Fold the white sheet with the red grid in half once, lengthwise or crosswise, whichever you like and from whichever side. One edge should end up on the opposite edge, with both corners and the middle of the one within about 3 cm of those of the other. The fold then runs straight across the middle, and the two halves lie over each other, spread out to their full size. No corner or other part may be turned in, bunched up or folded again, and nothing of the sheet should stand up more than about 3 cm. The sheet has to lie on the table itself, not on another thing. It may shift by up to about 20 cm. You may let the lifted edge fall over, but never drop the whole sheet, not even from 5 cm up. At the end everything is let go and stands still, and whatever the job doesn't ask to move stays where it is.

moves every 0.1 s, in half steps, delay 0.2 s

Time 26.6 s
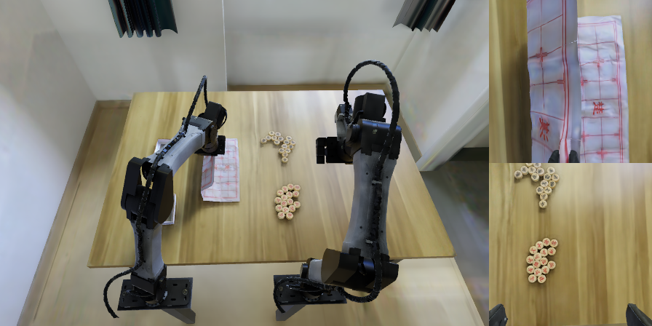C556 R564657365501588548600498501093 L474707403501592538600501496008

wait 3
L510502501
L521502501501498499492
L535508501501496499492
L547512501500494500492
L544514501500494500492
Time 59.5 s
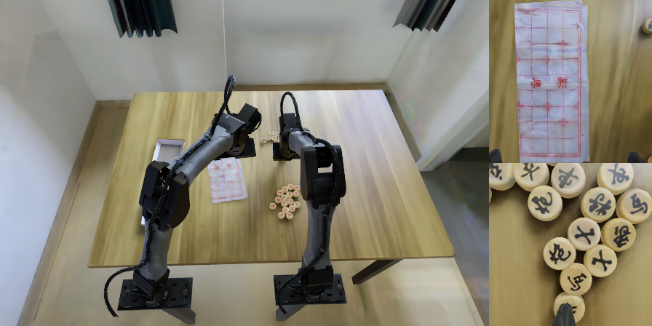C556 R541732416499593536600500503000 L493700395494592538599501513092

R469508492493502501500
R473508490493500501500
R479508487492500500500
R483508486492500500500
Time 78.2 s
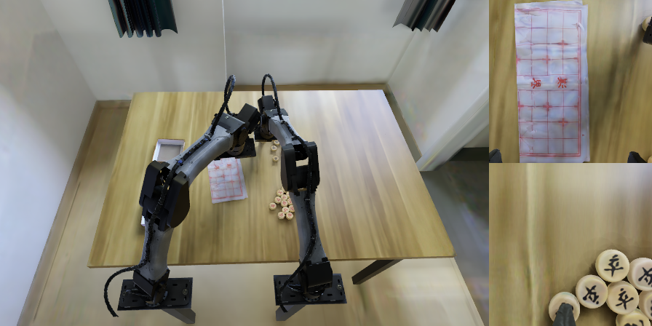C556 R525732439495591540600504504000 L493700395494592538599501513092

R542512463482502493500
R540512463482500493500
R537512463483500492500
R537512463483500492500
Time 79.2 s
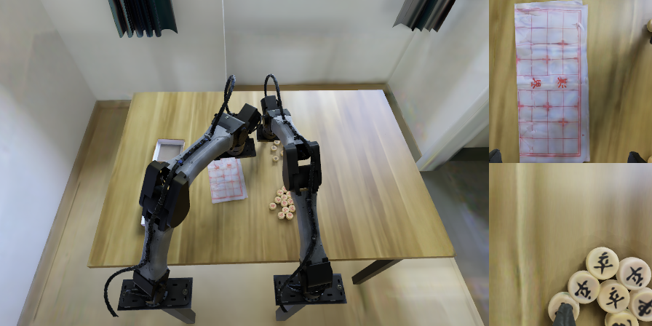C556 R526732439495591540600504504000 L493700395494592538599501513092

R531508446482502493500
R528508443482502493500
R528508446480502494500
R525508449480502494500
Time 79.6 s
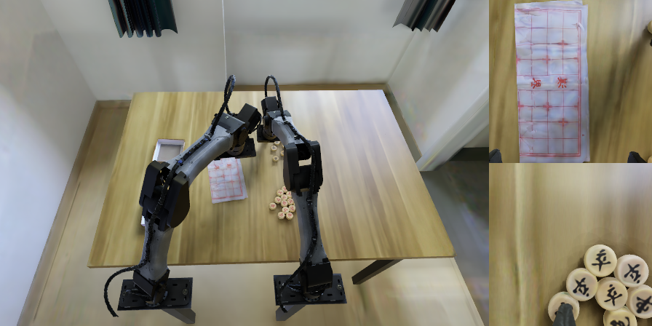C556 R527732438496591542600503504000 L493700395494592538599501513092

R524508453480502494500
R524508453480500494500
R524508453480500494500
R524508453480500494500
R524508453480502494500
R524508453480502494500
R517492472480502494500
R508476491480500494500
R508448494483500494500
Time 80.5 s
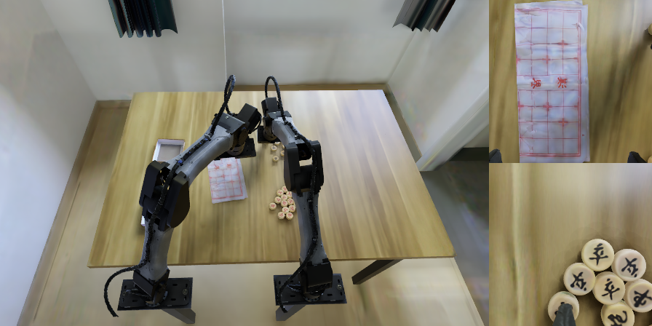C556 R527732437496592540600503503000 L493700395494592538599501513092

R507422493489500497500
R513390473494500497500
R516360473503500500500
R528340449508500500514
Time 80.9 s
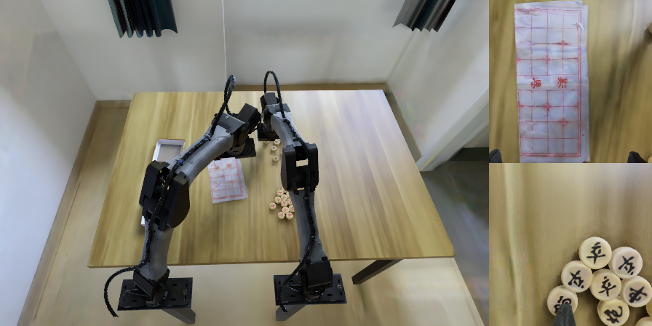C556 R528728437499595532600500503000 L493700395494592538599501513092

R539304432516500501513
R551274418524502501528
R556264418533500504519
R561292408531500503528
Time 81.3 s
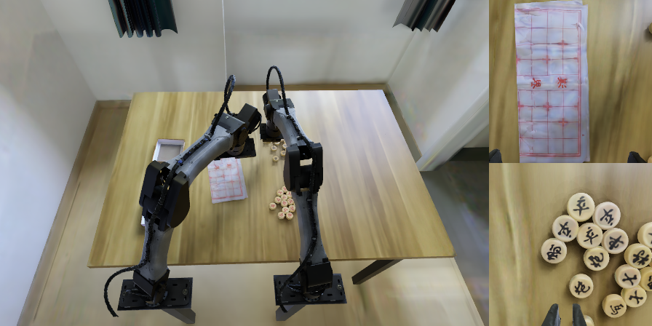C556 R532716426500597526600499502021 L493700395494592538599501513092

R561326399527498501519
R561350394524496501528
R558356388523496500519
R559358381524496501528
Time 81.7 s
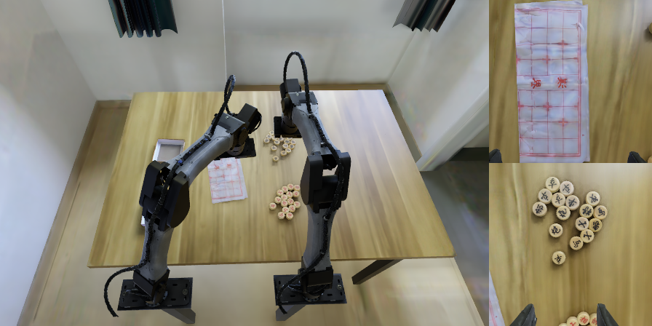C556 R542694410501594533600499499058 L493700395494592538599501513092

R561358374524494501519
R561366366523494500517
R558374363520492500508
R548390367517492500500
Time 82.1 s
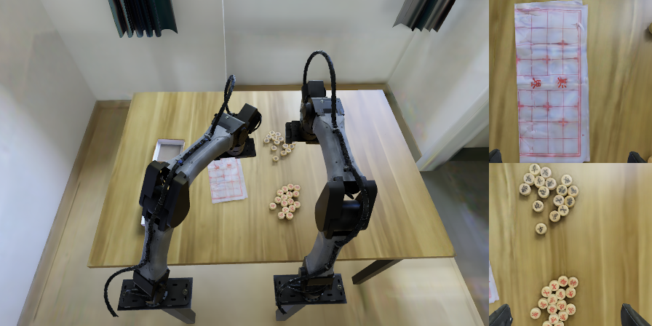C556 R553677392503592540600498497089 L493700395494592538599501513092

R541404374516490501500
R530422391513490501500
R520434407511490503500
R507448428510488501500
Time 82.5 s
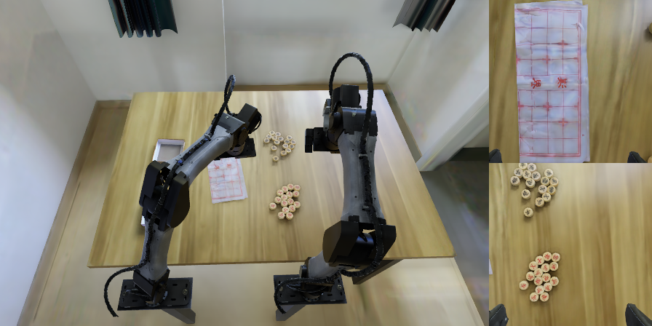C556 R563665375504590544600498496092 L493700395494592538599501513092

R498452442513490501500
R493454459514490500500
R489454469516492501500
R489458475516492501500
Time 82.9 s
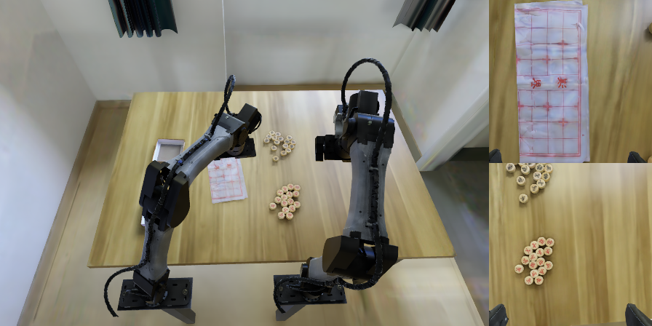C556 R566663368503591542600498497092 L493700395494592538599501513092

R490458479517494500500
R490456482517494500500
R490456482518494499500
R491458483517496500500
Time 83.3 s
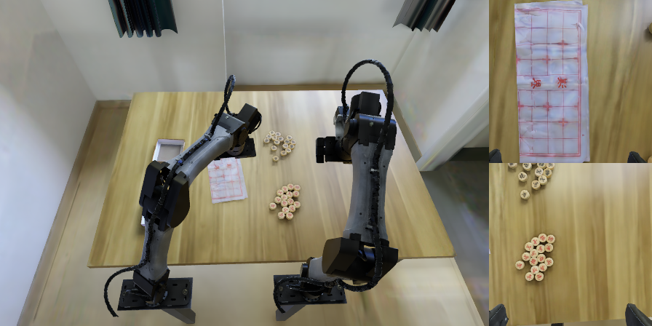C556 R565663367502591542600499498092 L493700395494592538599501513092

R494468489514496500500
R499482496508498500500
hold
R500504506
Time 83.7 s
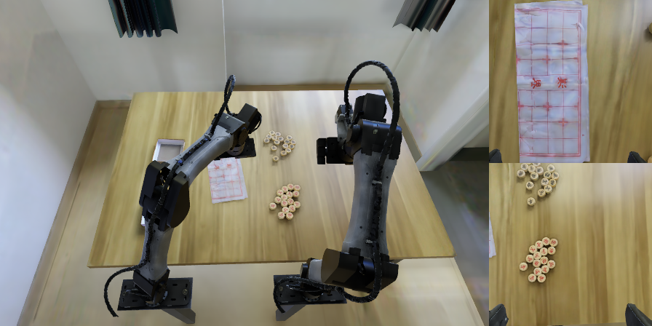C556 R564657365501587549600499500092 L493700395494592538599501513092

R500504506
R501504504
R501504504
R501504504
R501504504
R501502504
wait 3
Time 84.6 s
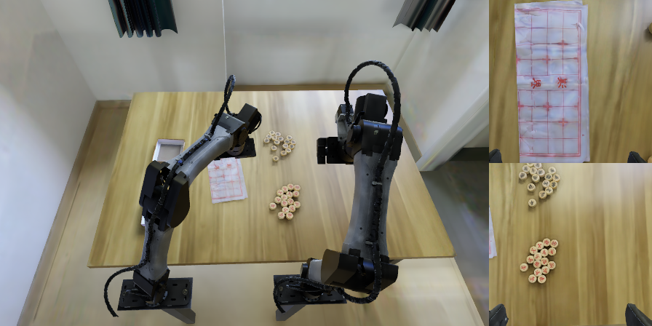C556 R564657365501587549600499501092 L493700395494592538599501513092

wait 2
R494510520499500499494
R489522540497500500494
R480542576494502500483
R475558602494502500486
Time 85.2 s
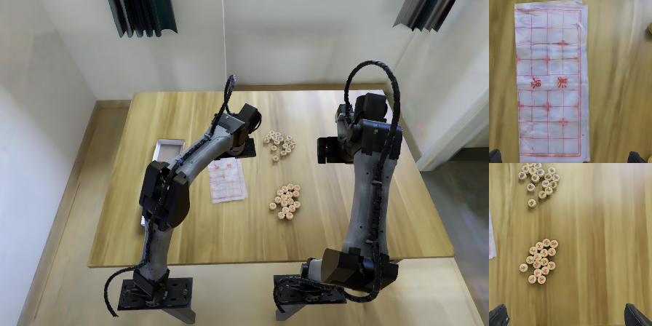C556 R564658367500588548600499501087 L493700395494592538599501513092

R471570623494504500477
R472574633496506499483
R471574637499506499476
R471570640501506499484
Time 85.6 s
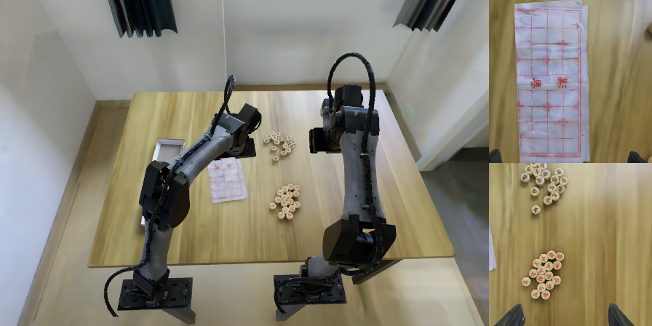C556 R558671384498591541600500503058 L493700395494592538599501513092

R471572637504506499476
R471576634501504499483
R471586626501504499476
R471594620499504499484
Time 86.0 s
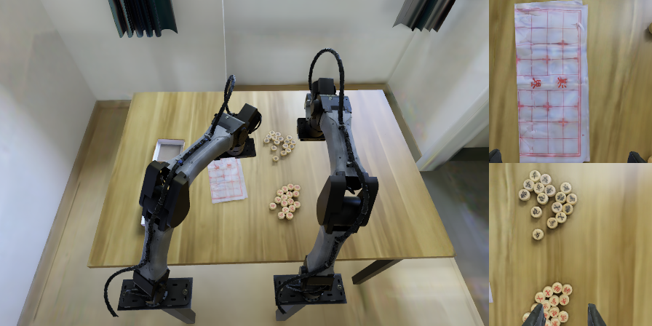C556 R553686406498592538600501503027 L493700395494592538599501513092

R473608606499504499481
R475616599497504500489
R482618575496502499500
R486612559
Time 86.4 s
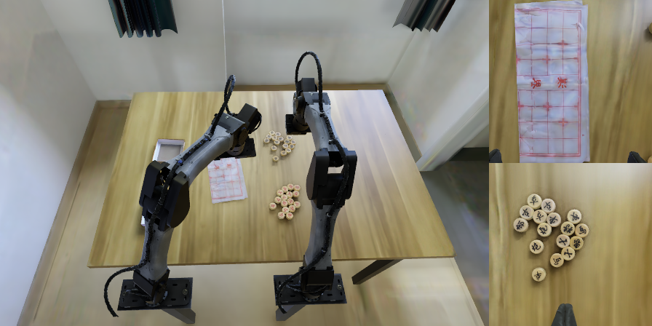C556 R548705424498594535600501503000 L493700395494592538599501513092

R490594535499502499500
R494576525
R496558516
R496556504497502497500
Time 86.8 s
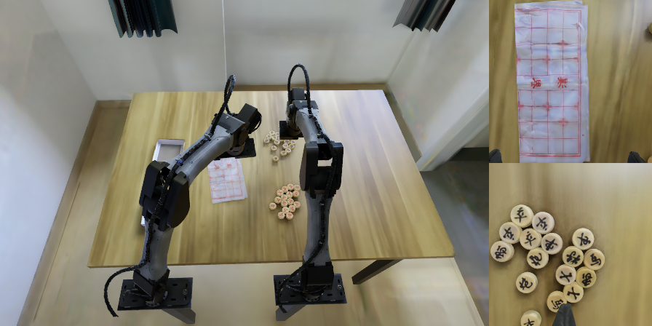C556 R547720431498594534600502503000 L493700395494592538599501513092

R496548499
R497542494494500497500
R499534490493500499500
R499530490493502499500
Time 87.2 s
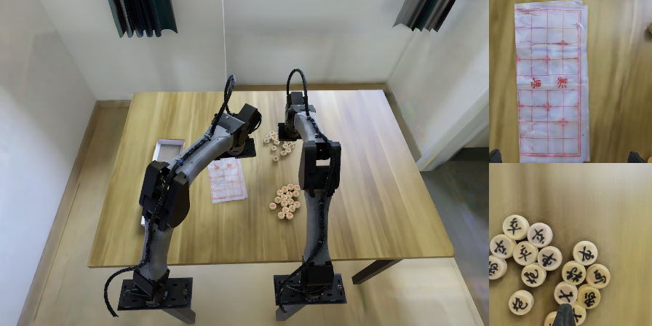C556 R546725433498593536600502503000 L493700395494592538599501513092

R499528490493502499500
R500528489493500499500
R500528489492500497500
R499528487492500497500
R499526487492500497500
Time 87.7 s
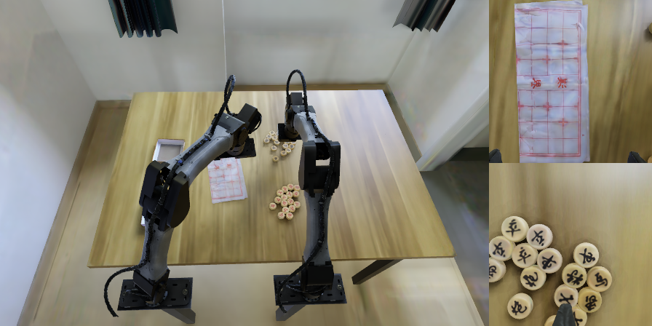C556 R546725433498593536600502503000 L493700395494592538599501513092

R499516490
R499506493
R500500494
R501500496
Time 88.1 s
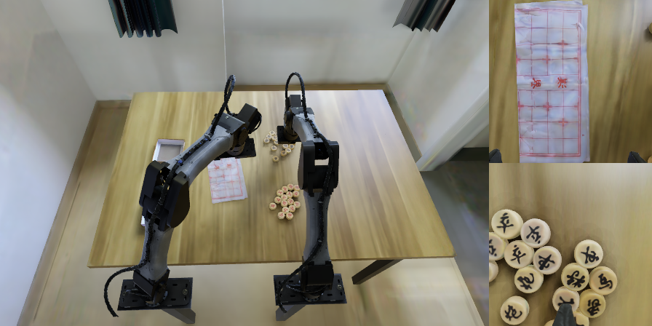C556 R546728432498594533600501503000 L493700395494592538599501513092

hold
hold
hold
hold
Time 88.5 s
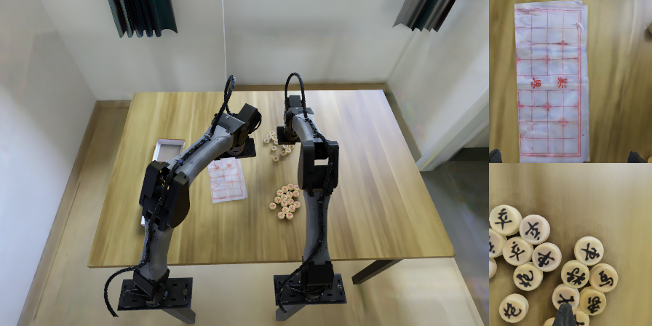C556 R546729431499595532600500503000 L493700395494592538599501513092

R500506500
R500512497
R500516497
R500516503
R499510510507500501500
R499506513507500501500
R499508510
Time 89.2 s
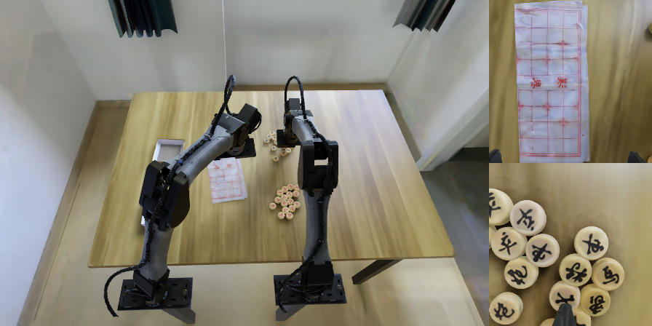C556 R546732430499595530600500503000 L493700395494592538599501513092

R500512506
R500512503
R500512500
R500512497
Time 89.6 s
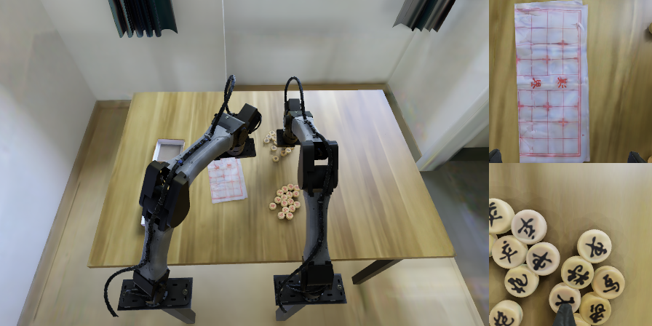C556 R546732431499595533600500503000 L493700395494592538599501513092

R500512497
R500512494
R500512494
R500512494
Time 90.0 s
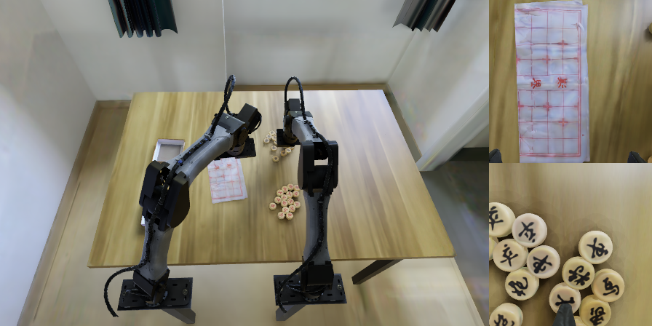C556 R546732432499594534600501503000 L493700395494592538599501513092

R500512494
R491512489
R484512484
R476510482
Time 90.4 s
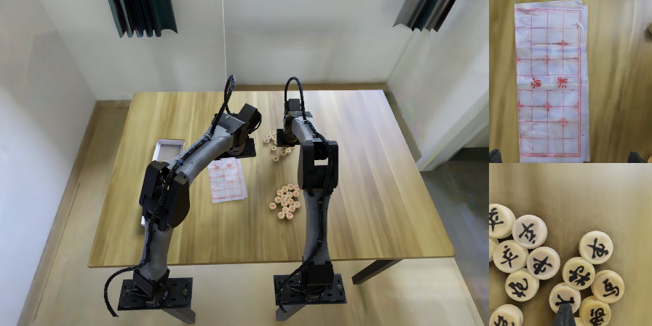C556 R546732432499594534600501503000 L493700395494592538599501513092

R472512480
R466512480493500501500
R466512477493498504500
R466512477493498504500
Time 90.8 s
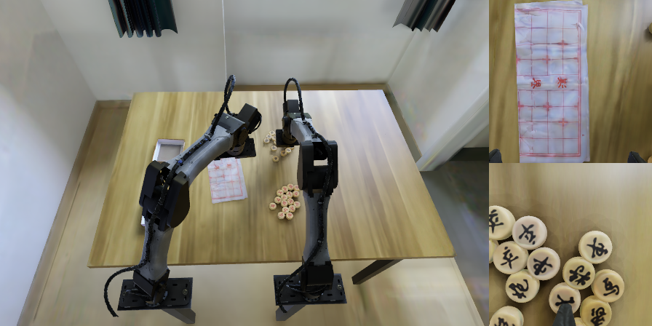C556 R545732432501593536600498501000 L493700395494592538599501513092

R467512476492496503500
R465510476490496504500
R462510476490496504500
R467512476490496504500
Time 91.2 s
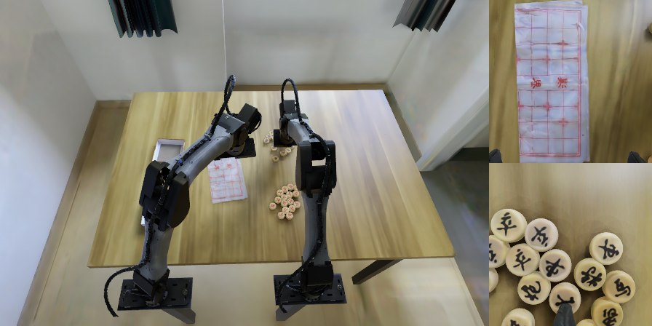C556 R543732432502593538600498500000 L493700395494592538599501513092

R476512476490496504500
R483512477489496506500
R484510479489498506500
R486510477489498506500
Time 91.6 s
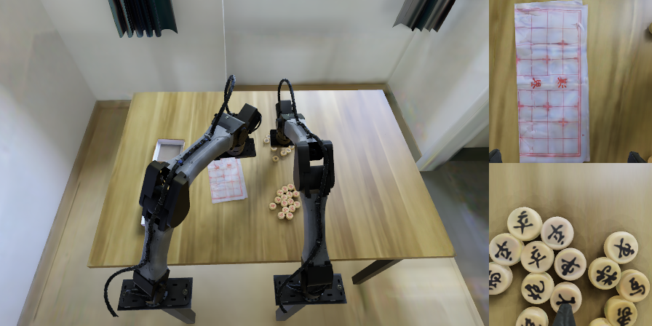C556 R541732432502593538600498501000 L493700395494592538599501513092

R484510479490496504500
R484510479490496504500
R484510479490496504500
R491494486490496504500
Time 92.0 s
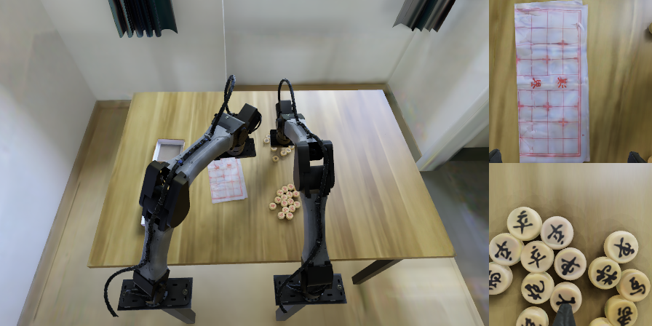C556 R541732432502593538600498500000 L493700395494592538599501513092

R499476493490496504500
R499458493490496504500
R500438506
R524438532
R544448555
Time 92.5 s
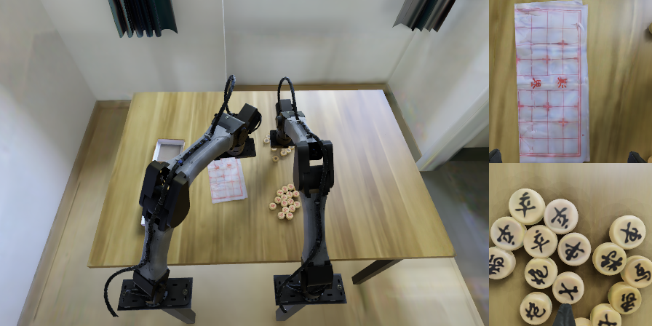C556 R540730429500595530600500501000 L493700395494592538599501513092

R548468556
R558492544
R552500530
R538496532
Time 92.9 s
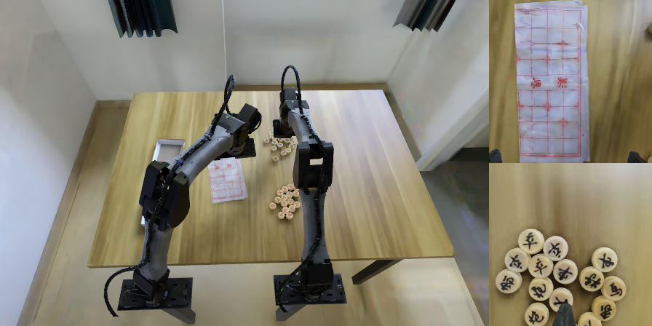C556 R545725437499595532600501501000 L493700395494592538599501513092

R530490530503494500500
R524486524503496500500
R521484518
R520484511
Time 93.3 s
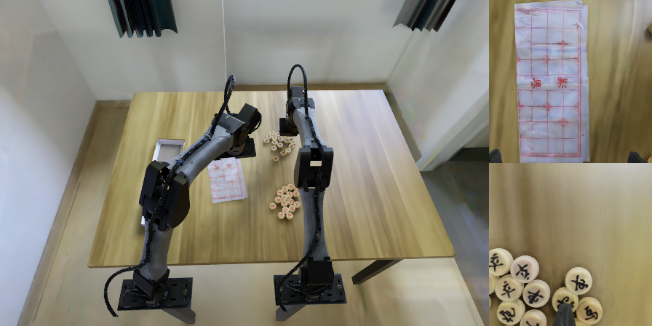C556 R549727442499595532600501501000 L493700395494592538599501513092

R517492503
R514494506
R511496511506496500500
R511498514507496499500
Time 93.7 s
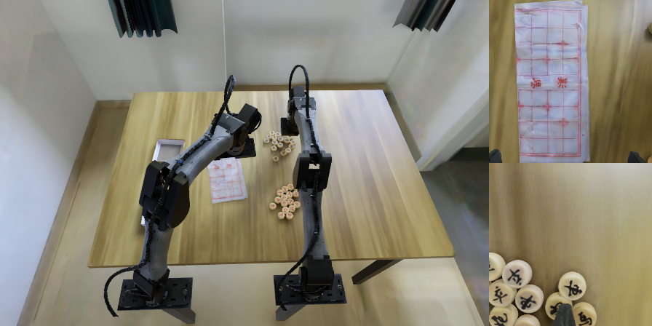C556 R550729441499596530600501501000 L493700395494592538599501513092

R510492516508498500500
R511486517510498499500
R511480517511498500500
R511480517511498500500
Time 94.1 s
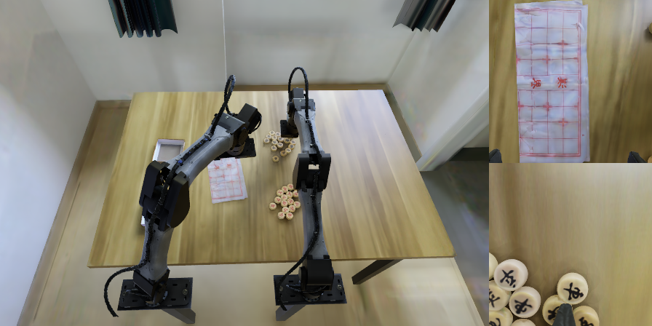C556 R550731441499596528600501502000 L493700395494592538599501513092

R511480517511498500500
R511480517511498500500
R510476516511498500500
R509474514510500499500
R509474514510500499500
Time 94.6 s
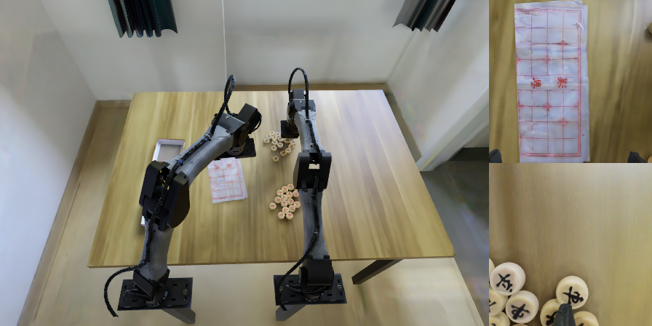C556 R551732441498596529600501502000 L493700395494592538599501513092

R509474511507500499500
R506476508507500499500
R500478506
R497488500
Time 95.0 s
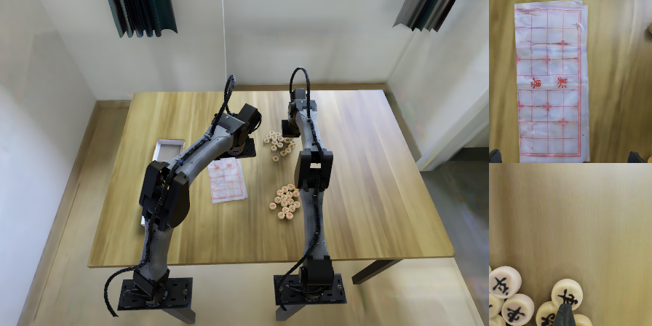C556 R552730443498595532600501502000 L493700395494592538599501513092

R497486500
R499484501
R499486501
R499490501
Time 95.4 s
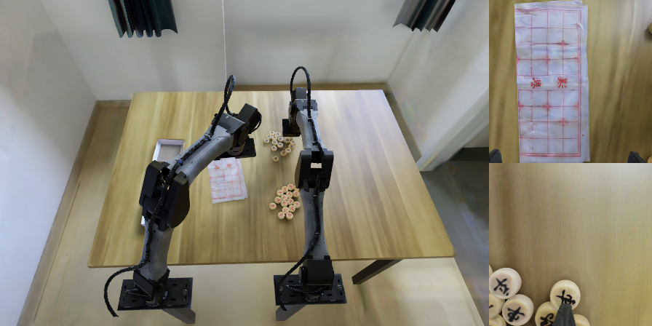C556 R552730443498595532600501502000 L493700395494592538599501513092

R499498499
hold
hold
hold
